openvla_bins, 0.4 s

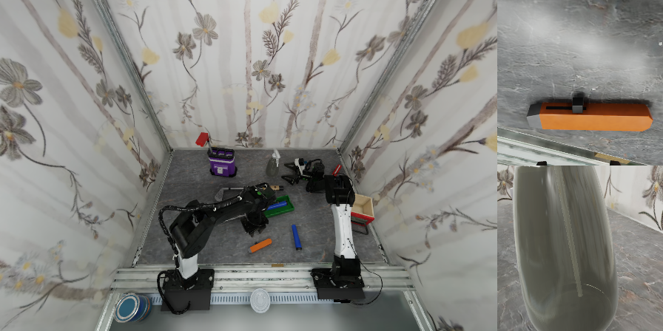R 215 33 1081, -96 -21 18, 28 -70 66, 96. L 30 296 803, 9 79 60, 92 -31 26, 34. Camera 897, 1 -63 -78

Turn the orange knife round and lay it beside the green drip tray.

130 129 129 126 129 129 254 131 150 144 129 128 126 90
